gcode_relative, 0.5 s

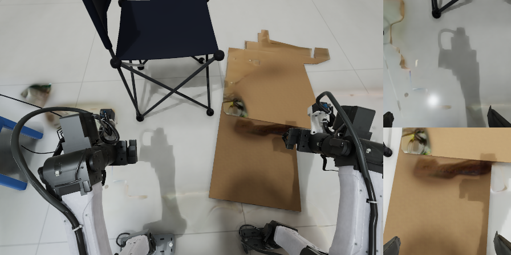R 291 -307 280, 55 0 -84, -13 -99 -8, 92. L 275 268 313, 50 -1 -86, -2 -100 0, 92. Camera 50 59 854, 46 -3 -89, -6 -100 0

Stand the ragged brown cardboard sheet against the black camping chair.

T1 G91 G1 X23.8 Y-44.4 Z-37.5 A12.3 B-6.3 C-15.9 S91.8
